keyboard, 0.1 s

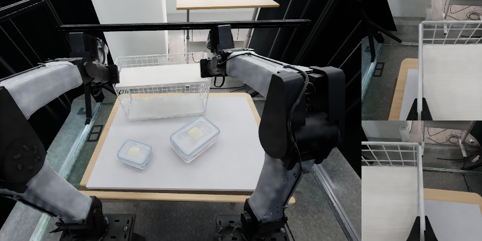R 112 355 585, -5 59 80, 100 -2 8, 5. L -283 353 545, -5 60 80, 100 -1 7, 5. Camera 585, -2 76 65, 100 2 0

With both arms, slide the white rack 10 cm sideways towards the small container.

R> x5 L> x5
